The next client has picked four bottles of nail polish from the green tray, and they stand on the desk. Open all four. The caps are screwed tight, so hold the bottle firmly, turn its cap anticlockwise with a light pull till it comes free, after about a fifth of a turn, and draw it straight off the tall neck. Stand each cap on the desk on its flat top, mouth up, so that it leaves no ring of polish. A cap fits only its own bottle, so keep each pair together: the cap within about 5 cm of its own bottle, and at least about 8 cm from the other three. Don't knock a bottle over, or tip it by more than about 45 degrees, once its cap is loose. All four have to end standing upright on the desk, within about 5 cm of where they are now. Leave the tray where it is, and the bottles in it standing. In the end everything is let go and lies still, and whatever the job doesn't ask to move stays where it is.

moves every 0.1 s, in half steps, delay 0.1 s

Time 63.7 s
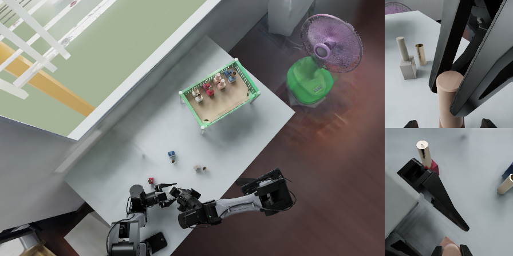C580 R481809236440567544559500581017 L482820237594521529529503404057

hold
hold
L499502496
L499502498
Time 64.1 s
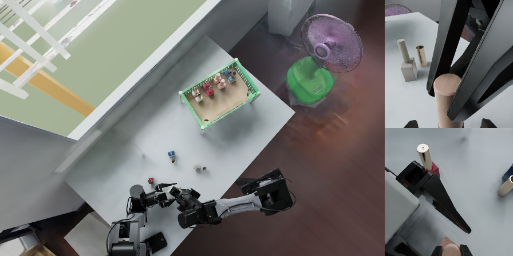C580 R481809236440566544559500580017 L482820237594520529529503404057

hold
hold
L500502500497500499460
L500502500497500499460
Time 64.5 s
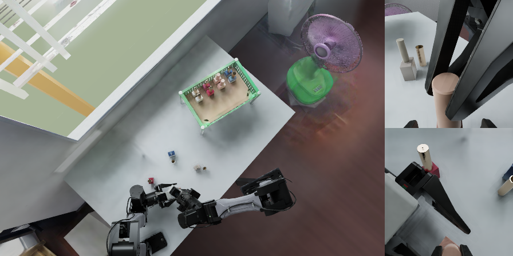C580 R481809236440566544559500580017 L482820236594520529529503404037

L500502500497500499463
L500502500498500501480
L500502500498500501480
L500502500498500501480
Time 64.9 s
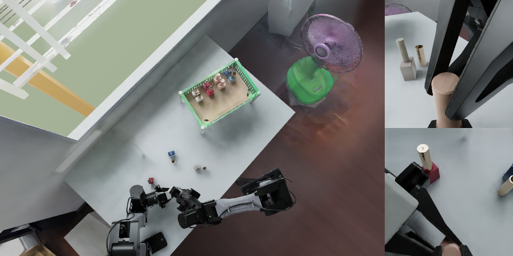C580 R481809236440566545560500580017 L482820236594520529529503404021

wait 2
R492498488498486501490
R484496477497474502490
R480490475497466502490
R478482471496462505490 L499496503
R476476468498446508490 L501494502
